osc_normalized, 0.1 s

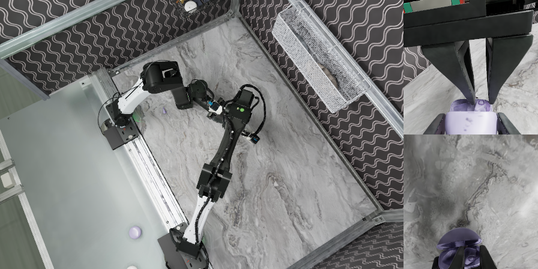R 402 24 88, 12 14 -98, -95 -29 -16, 14. L 404 57 77, 39 -92 -6, -89 -36 -27, 49. Camera 84 -261 1238, 15 26 -95, 87 -50 0

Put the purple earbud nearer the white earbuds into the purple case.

[0.001, -0.005, 0.000, 0.000, 0.000, 0.000, 0.78, 0.000, 0.000, 0.000, 0.000, 0.000, 0.000, 0.87]
